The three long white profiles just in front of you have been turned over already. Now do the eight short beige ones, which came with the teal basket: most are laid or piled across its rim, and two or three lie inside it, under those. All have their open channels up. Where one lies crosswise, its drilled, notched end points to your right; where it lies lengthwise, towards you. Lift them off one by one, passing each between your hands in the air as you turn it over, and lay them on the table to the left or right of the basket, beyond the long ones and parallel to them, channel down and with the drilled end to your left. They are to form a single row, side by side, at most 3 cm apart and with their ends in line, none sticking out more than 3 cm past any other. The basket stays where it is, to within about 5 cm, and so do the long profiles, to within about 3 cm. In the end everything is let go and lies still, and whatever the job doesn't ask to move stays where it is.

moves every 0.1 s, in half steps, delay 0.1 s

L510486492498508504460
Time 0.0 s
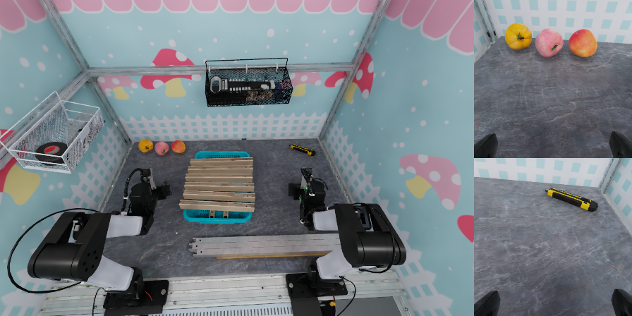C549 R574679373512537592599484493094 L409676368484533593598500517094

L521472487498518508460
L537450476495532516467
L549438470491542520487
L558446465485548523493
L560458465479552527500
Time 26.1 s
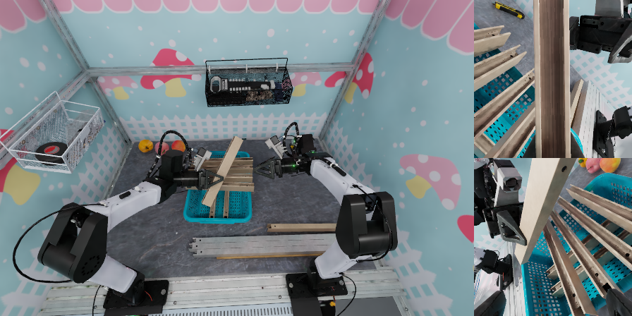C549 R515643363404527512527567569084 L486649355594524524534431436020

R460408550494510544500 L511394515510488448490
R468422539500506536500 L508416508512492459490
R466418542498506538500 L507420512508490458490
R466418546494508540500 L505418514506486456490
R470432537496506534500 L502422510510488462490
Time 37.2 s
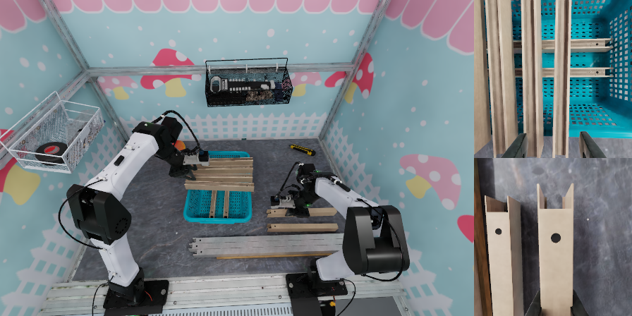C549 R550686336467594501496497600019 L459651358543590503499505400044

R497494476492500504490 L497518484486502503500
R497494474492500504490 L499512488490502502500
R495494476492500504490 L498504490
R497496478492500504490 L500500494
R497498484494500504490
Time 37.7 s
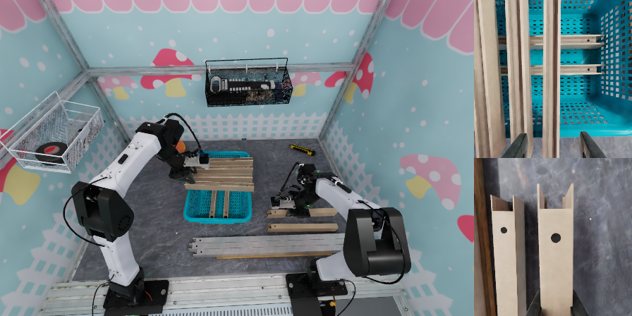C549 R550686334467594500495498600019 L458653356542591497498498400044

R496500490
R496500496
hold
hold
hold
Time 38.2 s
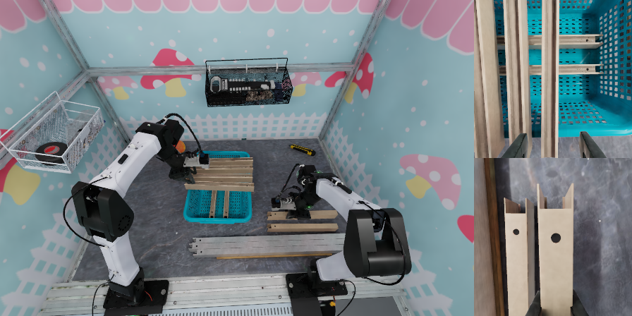C549 R550686333466594498495500600019 L458653356542591497498498400044

hold
hold
R500512506502500498490 L522512505502498498500
R502526510504500496490 L542524508504498498500
R502540508 L562540507
R502548508 L572548507504500498500
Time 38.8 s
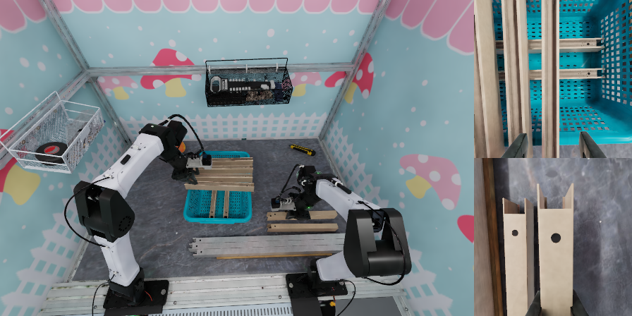C549 R550688332466594499495499600019 L463656356542591497495499400044

R504544510 L560542511
R504540510500502496490 L545550514
R504536508 L535558514502494502500
R502528506 L528564507500494504500
R502522504 L522564505498496504500
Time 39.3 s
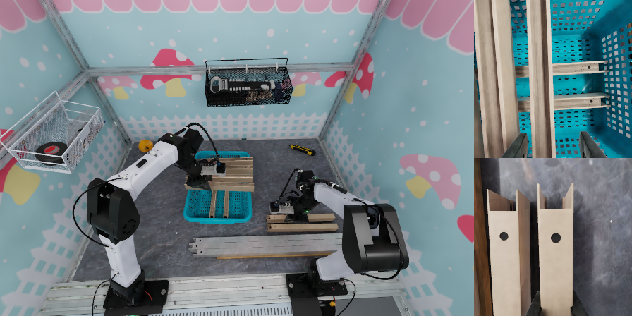C549 R550693332466594499495499600019 L473665354543590495493498400044

R502516506 L514546507
R504514506 L506526510502494502500
R504514504496502496490 L499512512504494502500
R504514502496502496490 L498508510502494502500
R504510502 L496508508
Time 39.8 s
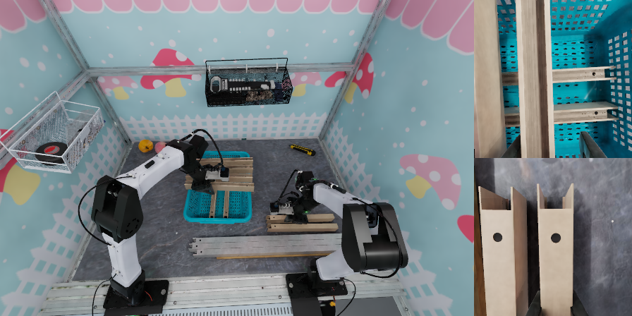C549 R550695333466594499495499600019 L476670354543590495493497400044

R502504502 L496508506
R500504502498502498514 L496508506502496504468
R500504502498502498513 L496506504502498504468
R500502502498500498511 L496504502500498502483
R500498502 L496502500500500502493
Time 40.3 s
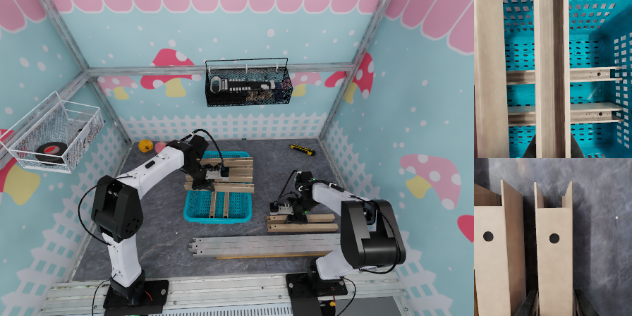C549 R550696333467595498497501600031 L476670355543590497495498400020

R500496502 L496502498500500502493
R500496502 L496502498498500502493
R500496502 L496502498500500502481
R500494502 L496502500
R500496500
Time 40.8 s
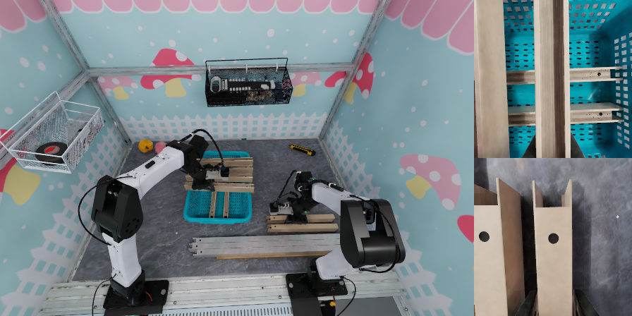C549 R550696333468595499497500600031 L476670355543590497495499400020

hold
hold
R500480498 L498484496
R500462498 L498468492
R500432500 L499440488
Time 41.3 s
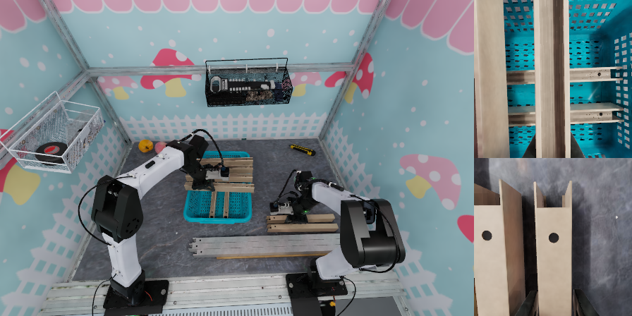C549 R550694333468595498496501600031 L476670355542590497495499400020

R498412500502502502500 L497414482
R490410504498508510500 L505406484498492490490
R480420503489516516500 L513406485495486480490
R466434508483524527500 L519418487492478468490
R455442516478530537500 L528420491490474455490
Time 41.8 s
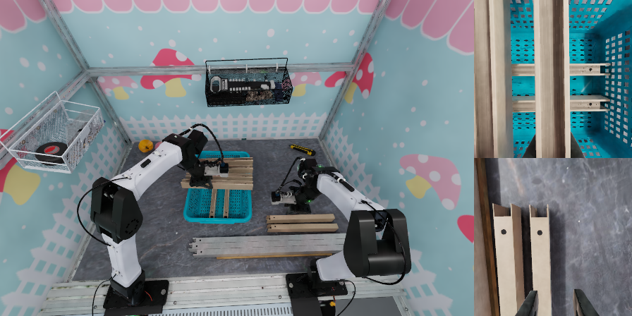C549 R548677337464593502499498600031 L474663354540591495501495400020

R449446524474534543540 L532420499491470445490
R445448529474536547540 L532424503491466442490
R444442533474536549536 L538424508491468440490
R442440535476536551515 L542420510493468438490
R442436537474536553508 L543414514495470436490
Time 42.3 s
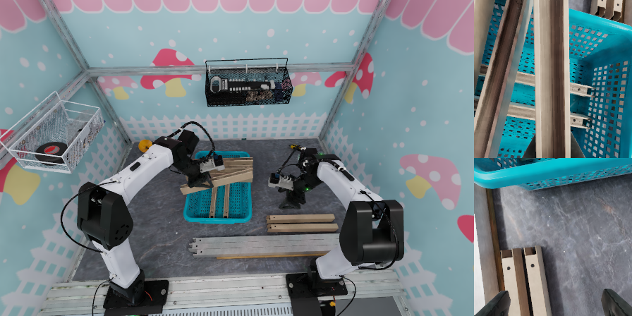C549 R540667344444583499515511598084 L476659353559581498521482404020

R442436539474534553500 L541412516495472434490
R444434543473534555500 L541408518497474432490
R444432545473532555500 L539406520497474432490
R444430547475530555500 L539402520497476432490
R443428553477530555500 L539396520499478432490
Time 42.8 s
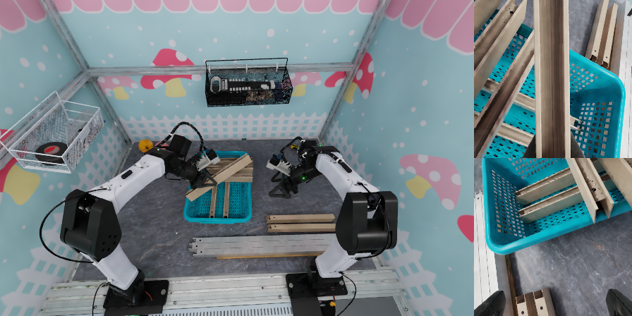C549 R530657351423564501527530591085 L479656354578562507536465414020

R441426557477528557500 L537392522501480430490
R441424559477526557500 L533390520501480430490
R439422561477522557500 L531386521503482430490
R441420561477522557500 L529382521503484432490
R443420561477520559500 L529376521505486432490
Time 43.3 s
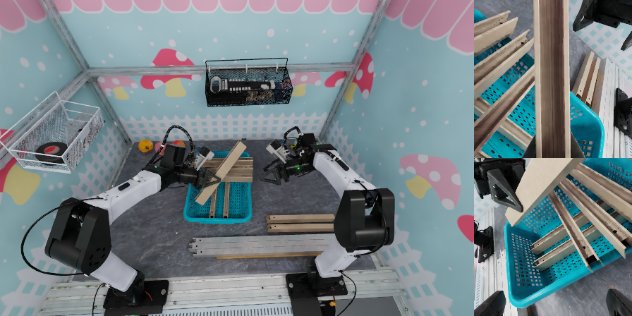C549 R521645361409541508530551581085 L483653356590539519540443428020

R445422558475518557500 L527374517507486432490
R447412556477516557500 L526372511507488434490
R449396556483514557500 L524372509507488434490
R449386554485514557500 L524370507507488436490
R452386552485512555500 L522380507507488440490
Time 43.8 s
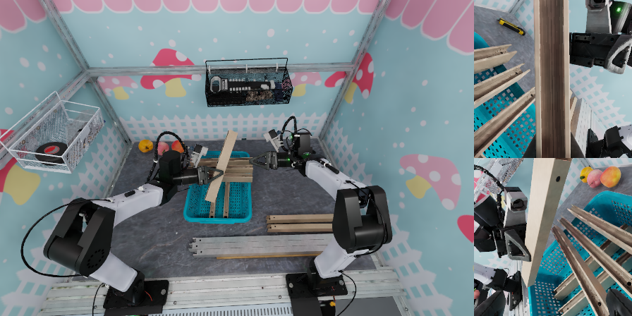C549 R512638370403517515523573564085 L486646359594512530529424442020

R460406540490508546500 L514400507508492454490
R464422538488508541500 L510414506508492458490
R472436535486510537500 L506420504508492462490
R481442529491512532500 L508428502508494464490
R485448525493512528500 L506432500507496468490
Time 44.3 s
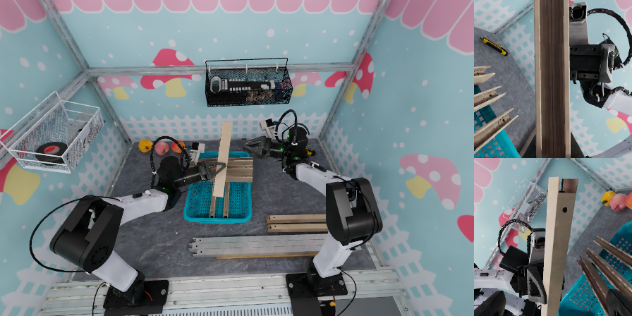C549 R504627377402498518508584554085 L489639361593496538516415451020

R493456520499510520500 L504436498513498477490
R495460518501508518500 L502438496515498479490
R495464520503508516500 L502442494515498481490
R493464520505508516500 L502446494513498481490
R493464518505508516500 L502450494513498483490
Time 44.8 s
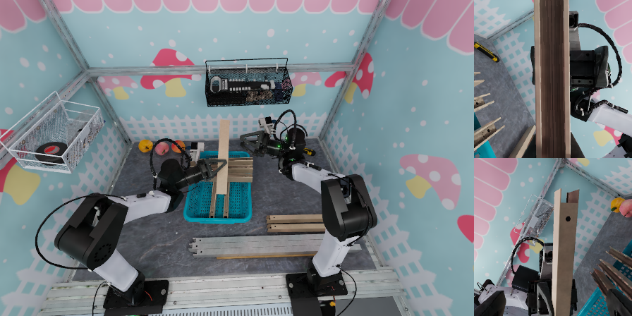C549 R502623379403492521503588548085 L489636361591489541510411455020

R493464518505508516500 L502450494513498483490
R495462518503508516500 L504448494513498483490
R497466514505506512500 L502450492515500485490
R500472510508506510500 L502452492517500489490
R504476508510506508500 L500454492518502491490
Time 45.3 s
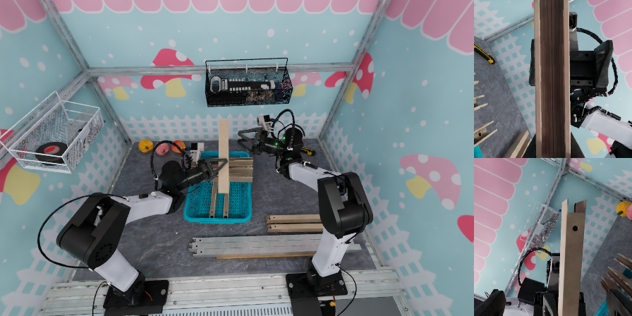C549 R500621381403488523500590545085 L490635362589486544506409459020

R504480508512506507500 L500456492520502491490
R504480506512504507500 L500456490520502491490
R502482506512504507500 L500456490520502493490
R502482504510504506500 L500458490518502493490
R502486502508502504500 L500466492516502495490
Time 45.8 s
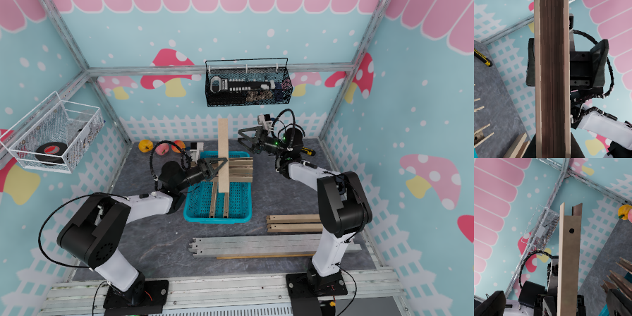C549 R500620382404486524499589546085 L490634362589484543505410456020

R502488500506502502500 L500470494512502497490
R500494500 L500478496508502498490
L502484498506502498490
L500486498
L500490498
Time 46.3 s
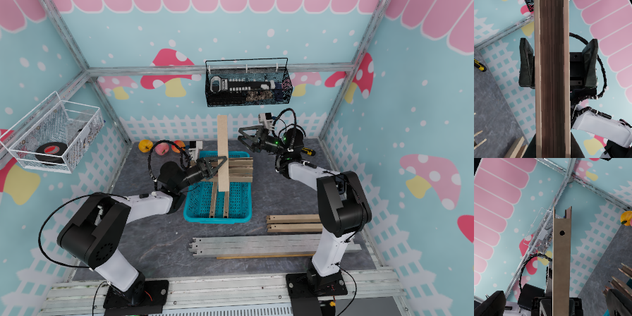C549 R500618382405484525498587549085 L490630361588480542503413452020

L500496498
hold
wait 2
R484502497
R470502497
R446502495
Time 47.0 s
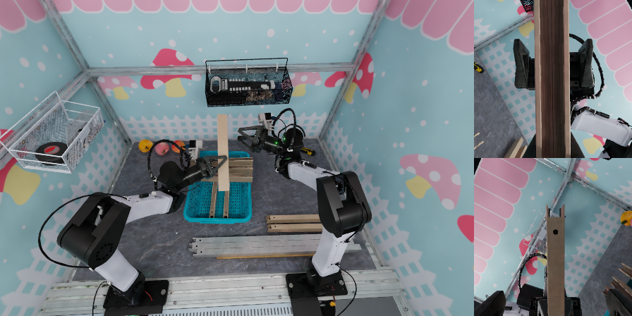C549 R498618381404484524498587549085 L490630361589479542503413451020

R434502499
R436506503
R442512507496504498500
R467512510496506498500
R489512514496506498500
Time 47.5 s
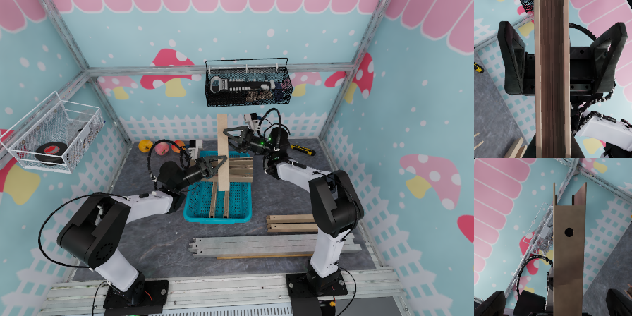C549 R485617379404484522496587549085 L490630361589479542503413451020

R501510512498506498500
R504508510
R504506508500502498460
R506506506500502498460
R504504504500502500460
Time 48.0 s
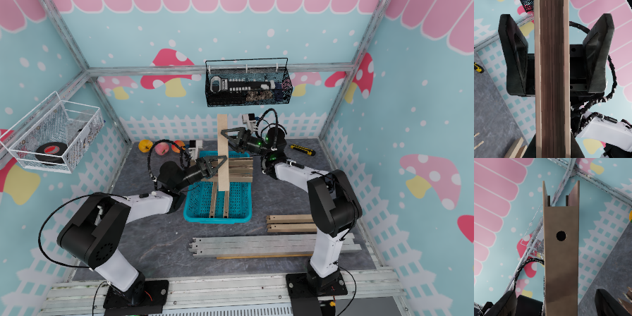C549 R485618380404484524498587548046 L490630361589479542503413451020

R502504502500500500460
R500504500500500500464
R500502500500500500482
R500502500500500500482
R500502500500500500482
L500500502498500500526
L500500502498500500526
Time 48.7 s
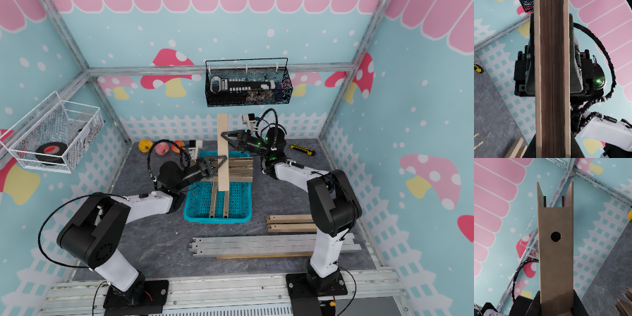C549 R485618380404484524498588548019 L490630361589479541503413450022

L500502502498500500521
R502496496 L500508502
R502492496 L502514502
R502492496 L502514502
R514494493 L488516497
R529498489 L476520491
R547502480506498494490 L465526486502502510500
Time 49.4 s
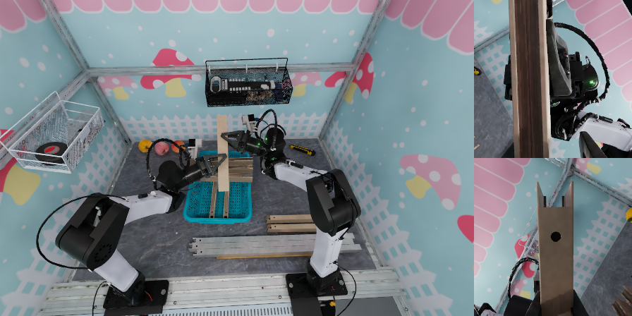C549 R485621381404486525499588547019 L490629360589479541502413450044

R563500471513496489490 L455524484507504516500
R568492461525492479490 L456516490519506527500
R564494451533488470490 L464518492526510535500
R557506445534484462490 L474534495526514543500
R553522440532480457490 L478542501524518547500
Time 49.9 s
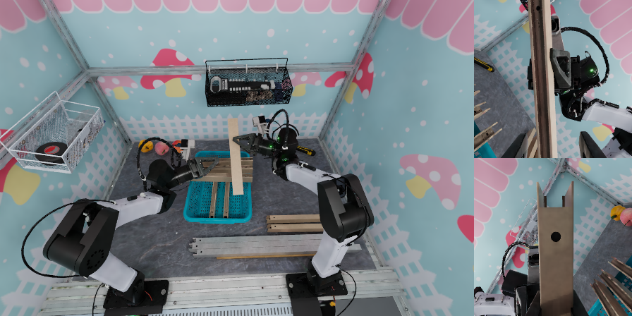C549 R498622377403495523509581557019 L482631360592488537513420442044

R553538440528478453490 L478542503524518551500
R555546442526478453490 L478542501522520551500
R555544442526476453490 L476546497520522553500
R557542435526474455490 L474552495518522553500
R557546429524472455490 L472558491514522553500
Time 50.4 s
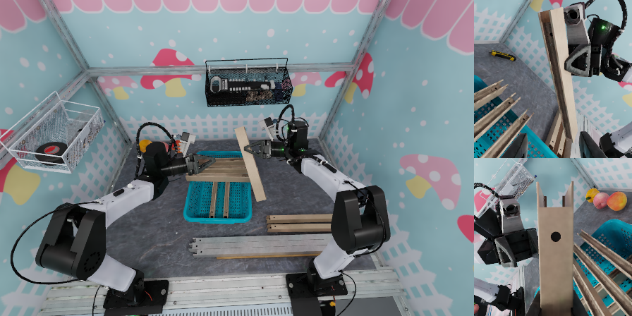C549 R508630373404521517527564572019 L477633363595510528528438427044

R558552423520470455490 L470562489512524553500
R558562425516470455490 L470568489508526552500
R557572429512470455490 L469576489504526552500
R559582431510470454490 L467584484501526554500
R559580433508470454490 L463582482499526554500
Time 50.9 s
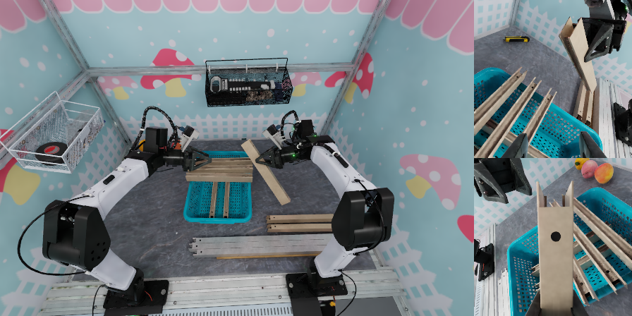C549 R519640364412546510532542585019 L473636365592535520534460415044

R559574435510470456490 L463576484501526554500
R559570439512470459490 L461572484501526554500
R542548452505478472490 L467562480496520540500
R540556450501478472490 L467560480494520540500
R543560446501476470490 L467558482496522540500
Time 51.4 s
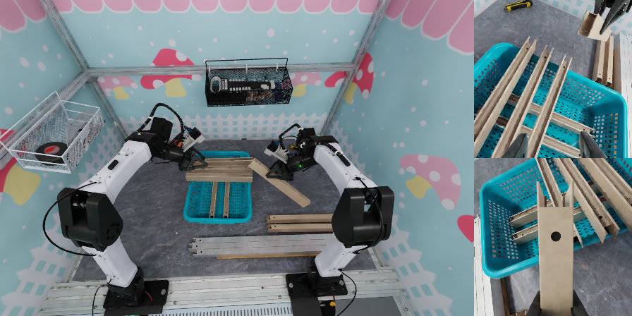C549 R529652358426567505527523594019 L469642365581557512530476408044

R534548452499482476490 L472548489495518532500
R540550448501480474490 L473548487496520534500
R542552448503478472490 L471550485496524538500
R536540452503482478490 L477544487495520532500
R538544454505480476490 L475548485494522534500
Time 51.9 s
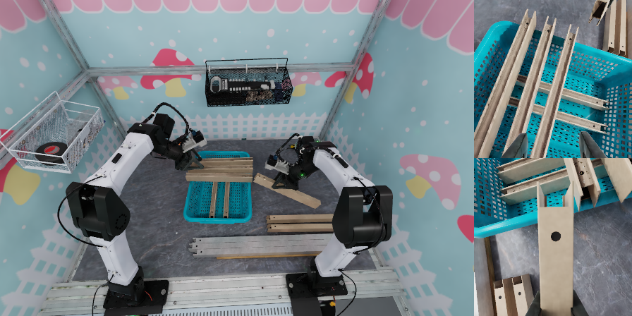C549 R537665353440580500519514597019 L464644368570571509524490403044

R542546458509478474490 L473550481492524536500
R536538460507480478490 L479544483493522532500
R534540462507480478490 L479544483493522532500
R532536465507482480490 L479544481491520530500
R530536463505482482490 L479542481491520528500
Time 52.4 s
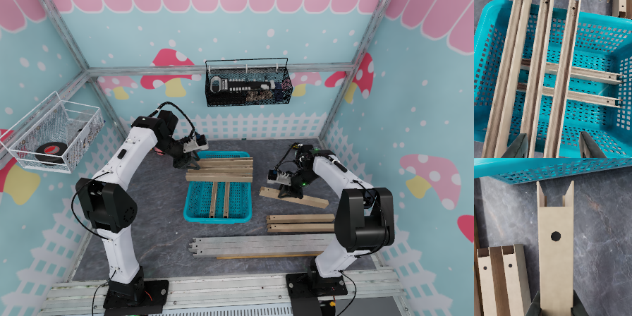C549 R543675349453588500508505600019 L461647369557582507513499401044

R526530467503484484490 L481540483491518524500
R521524471503486488490 L483538481489514522500
R517518473500488490490 L487534481489512518500
R513512473500490494490 L489532483487510515500
R511508472498492496490 L491532484487510513500
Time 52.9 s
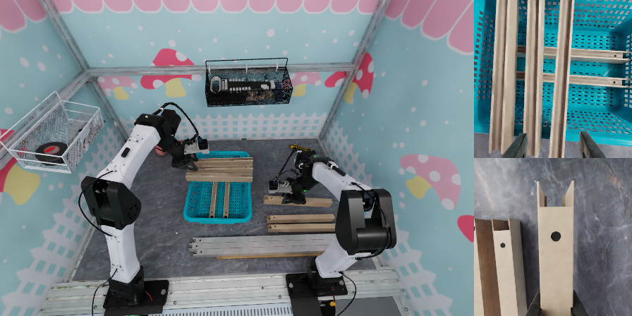C549 R548681347462593500500500600019 L459649369548587505505503400044

R509508470498494496490 L491532486487508511500
R509508470496494496490 L493532484485508511500
R507508470496496496490 L493532482485508511500
R505502472494496498490 L495530484486506509500
R501498472494498500490 L495530482484504507500
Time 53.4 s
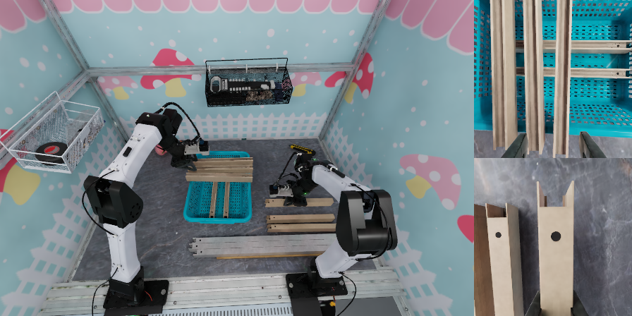C549 R549684346467594501496497600019 L458650369544590505501505400044

R499494474494498502490 L497528482484502505500
R497494472492500504490 L497526482484502503500
R497494472492500504490 L497526482484502503500
R497494472492500504490 L499526482484502503500
R497494474492500504490 L499524484486502503500
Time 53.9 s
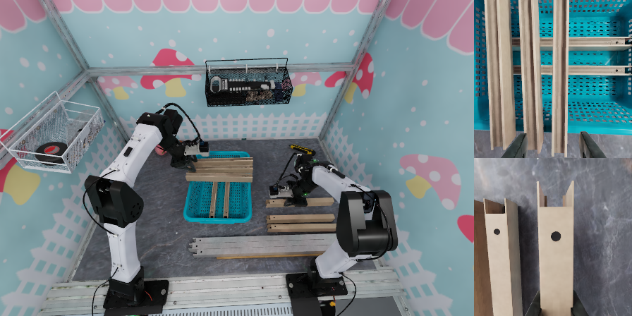C549 R550684345467594502495497600019 L458651368543590502500503400044

R497496478492500504490 L501516488490500502500
R497498484494500504490 L500506492
R496500490496500504490 L500500496
R496498496
hold
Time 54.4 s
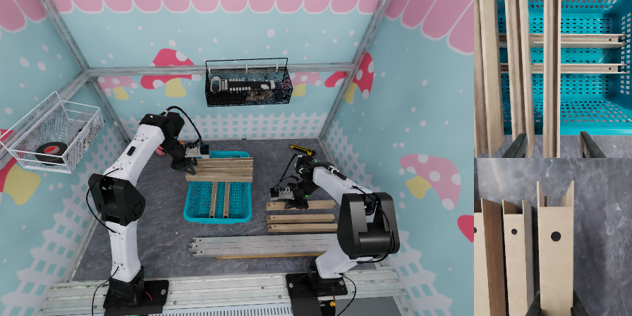C549 R550684342466594498495500600019 L457653367542591498500498400044

hold
hold
hold
hold
R502518508502500498490 L520512505502500500500
R501536512504502496490 L540524508504500498500
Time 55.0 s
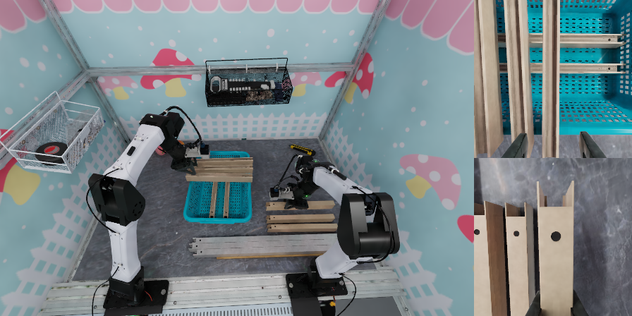C549 R549684342465594498495500600019 L458653367542591498499498400044

R504552510504502494490 L562540509
R504562508502502494490 L572550509
R503556512502500494490 L559538515506498498500
R506552510500502494490 L547544516506496498500
R506544506498502494490 L537552518506496500500
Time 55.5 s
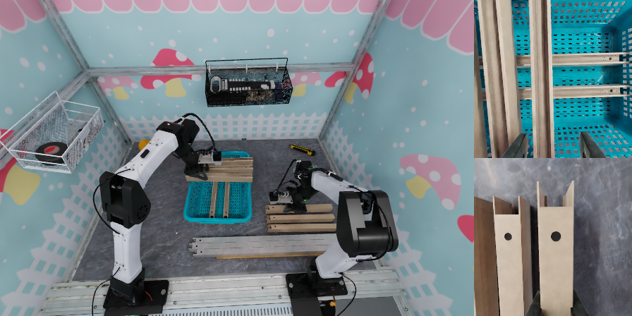C549 R549691342465594499495499600019 L471661365543590496495498400044

R506534504498502494490 L528560511
R504526504496502494490 L522558509502496502500
R504522504498502494490 L514538511
R506520504496502494490 L509518512
R506520502496502494490 L501508514
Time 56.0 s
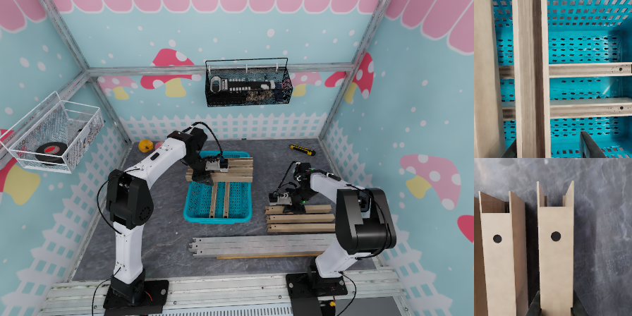C549 R549693342465594500495498600019 L474670364542591495496496400044

R506520502496502494490 L499506512
R504516502496502494490 L500508510
R502508502 L498508508
R500504500500500498514 L498508506502498502468
R502504500500500498513 L498506504502500502468
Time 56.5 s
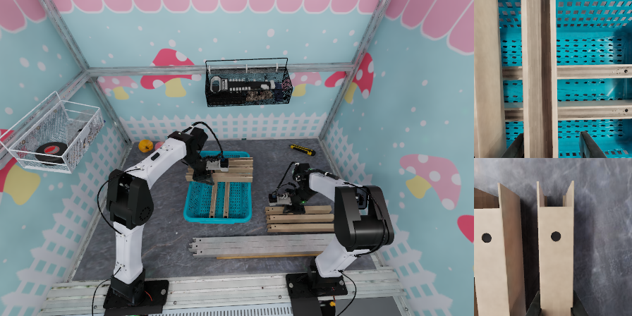C549 R550695343467594499496500600020 L474670366542591497497498400030

R502504500500500498511 L498502502500500500483
L498502500500500500493
L498502498498500500493
L500502496498500500493
L500502496498500500481
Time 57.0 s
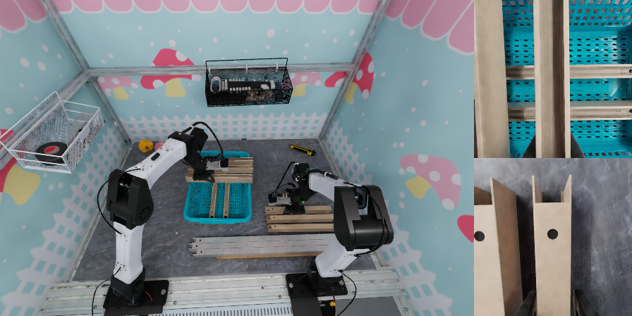C549 R551696343469595499496499600031 L474670366542591498498499400020

hold
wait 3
R498480500 L500486496
R498460500 L500468492
R498430500 L501442488
R496402506 L501414482
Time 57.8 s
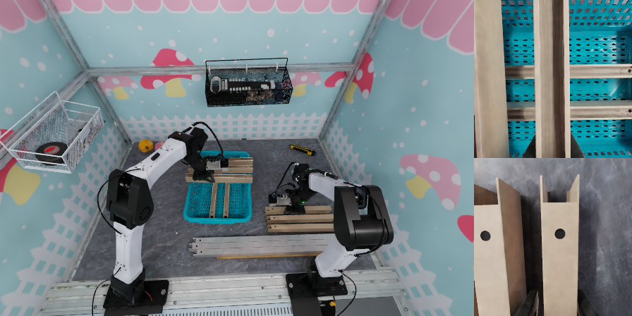C549 R551694342469595497496502600031 L474670365541591496498497400020

R487392513502506510500 L505406486500494490490
R477398513495514518500 L509412486499488484490
R465414512487522527500 L513428485491478474490
R457424514482528535500 L521426487492472462490
R451430520480532541540 L524420491494468454490
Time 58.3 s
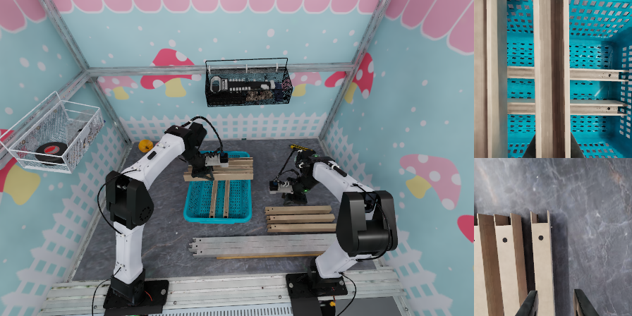C549 R546677347460592500503501600031 L475663363545589493505490401020

R449434524478534545540 L524414497496466448490
R449432528478534547535 L530408507499466444490
R448428532478534547515 L534408510501466442490
R446424536480532549508 L533408512501468440490
R446422538480532549500 L533406512501468440490
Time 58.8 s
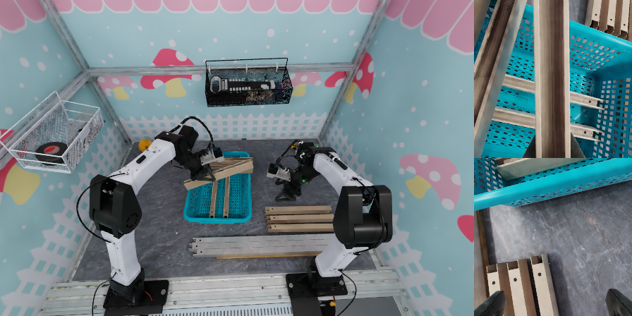C549 R537667352438579499519516597084 L477660360565576497525476406020

R446422538480530551500 L533400516503470438490
R446420540478530551500 L533396518503470438490
R446418542480528553500 L533394518505472438490
R446416546481528553500 L531392517505474436490
R446414550483526553500 L529388519505476436490
